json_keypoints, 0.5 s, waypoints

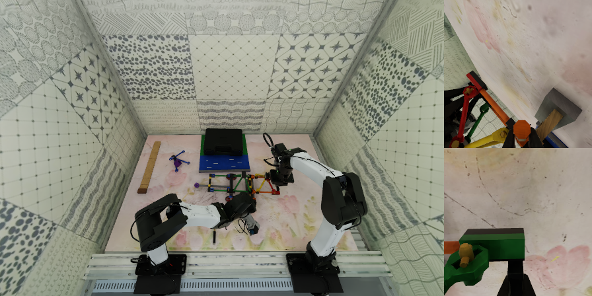R 326 -221 80, 2 0 -100, -5 -100 0, 10. L 233 -88 82, 50 -64 -59, 2 69 -73, 12. Camera -99 53 877, 64 0 -77, -1 -100 -1
{"right": {"points": [323.4, -221.0, 199.5, 327.1, -206.2, 79.5, 325.5, -235.9, 79.5]}, "left": {"points": [173.0, -11.8, 152.6, 232.8, -77.0, 70.0, 232.3, -99.3, 93.5]}}

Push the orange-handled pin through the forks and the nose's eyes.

{"right": {"points": [323.5, -220.5, 199.5, 327.0, -210.4, 79.5, 325.9, -230.4, 79.5]}, "left": {"points": [173.3, -9.7, 151.4, 233.8, -78.9, 73.5, 233.4, -92.6, 88.0]}}
